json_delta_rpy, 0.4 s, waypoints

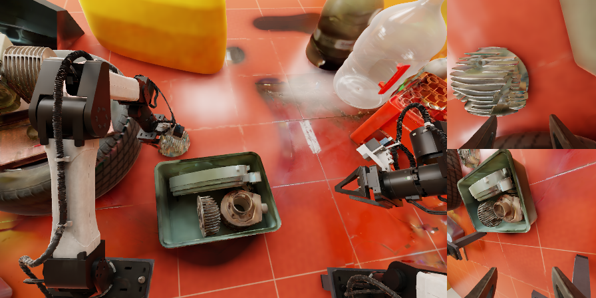R 200 -242 314, 9 52 -85, -7 -85 -53, 59. L 427 280 107, -4 -22 -98, -99 17 0, 57. Camera 33 80 797, 48 -4 -88, 4 -100 6

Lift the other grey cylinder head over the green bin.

{"right": {"grip": 0.64}, "left": {"position": {"x": -0.7, "y": 1.0, "z": -29.0}, "rotation": {"roll": 0.5, "pitch": 0.1, "yaw": 2.4}, "grip": 0.59}}
